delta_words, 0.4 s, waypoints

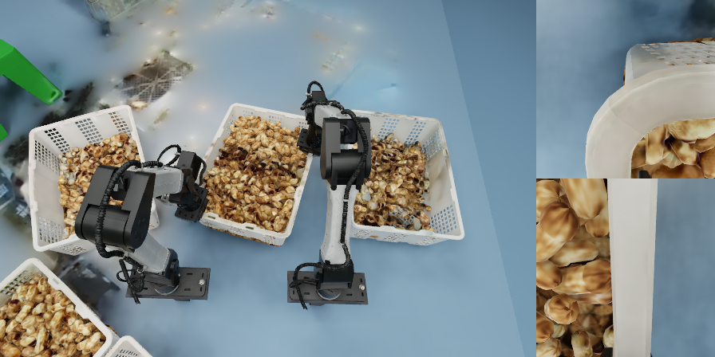R 168 892 600, 1 100 10, 95 2 -31, 14. L -186 902 381, 12 99 5, 29 -8 95, 14. Camera 1075, 2 87 49, 100 -2 0

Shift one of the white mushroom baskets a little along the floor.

R left 14 up 27 away 56 tipaway 6 ccw 11 tipleft 1 close 14 L right 45 up 4 near 30 tipnear 1 ccw 11 tipleft 1 close 14
